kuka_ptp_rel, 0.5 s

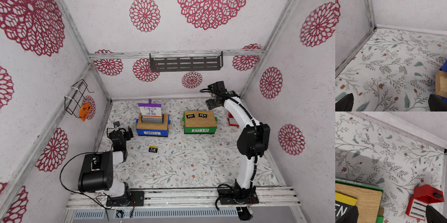R joints 9 117 110 -50 13 -12, 520 -259 191, 58 -15 -80, 20 -93 32, 81. L joints 7 89 23 45 -9 -3, 387 375 100, 91 25 -34, 27 -96 -1, 92. Camera -115 52 888, 64 1 -77, -2 -100 -3

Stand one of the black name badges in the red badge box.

R: PTP_REL {A1 4.70, A2 7.25, A3 8.76, A4 -6.36, A5 -5.17, A6 26.70}
R: GRIP(80.2)
